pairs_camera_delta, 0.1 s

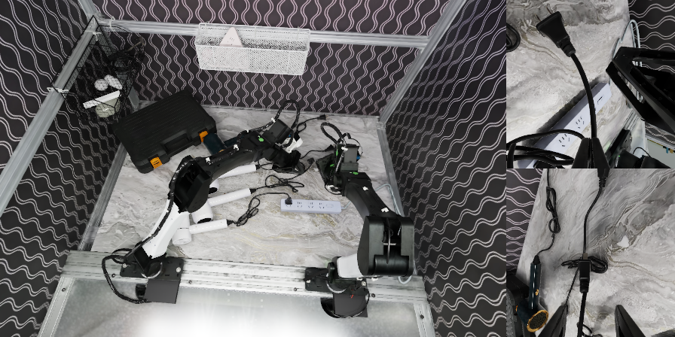R 249 -10 1013, -19 -20 96, 44 86 27, 42. L 169 10 989, 73 45 51, 61 -9 -79, 4. Camera 988, 1 -51 -86

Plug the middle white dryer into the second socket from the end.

R: position x=-14 y=-8 z=+25 rotation rx=-0.7 ry=-1.5 rz=-1.3 grip=-1 | L: position x=+1 y=-2 z=-1 rotation rx=+0.5 ry=+0.5 rz=-0.3 grip=-4
